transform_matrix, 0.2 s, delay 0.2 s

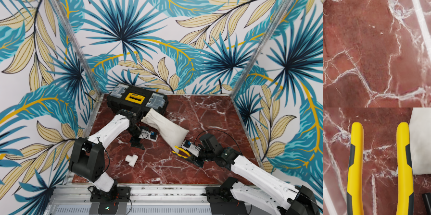R 169 -114 102, 24 56 -79, 89 -45 -4, 41. L 241 130 116, -14 -43 -89, -96 27 2, 74. Camera -104 48 868, 63 -1 -78, 0 -100 2
right matrix: 0.380 0.893 0.242 0.169 0.695 -0.448 0.562 -0.114 0.610 -0.045 -0.791 0.102; gripper: 0.041
left matrix: -0.235 -0.961 -0.144 0.241 -0.862 0.274 -0.426 0.130 0.449 0.024 -0.893 0.116; gripper: 0.074

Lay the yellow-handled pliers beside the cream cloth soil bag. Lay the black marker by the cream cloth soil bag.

right matrix: 0.383 0.858 0.342 0.146 0.628 -0.513 0.585 -0.018 0.678 -0.010 -0.735 0.077; gripper: 0.000
left matrix: -0.267 -0.950 -0.160 0.238 -0.828 0.311 -0.466 0.131 0.493 0.008 -0.870 0.132
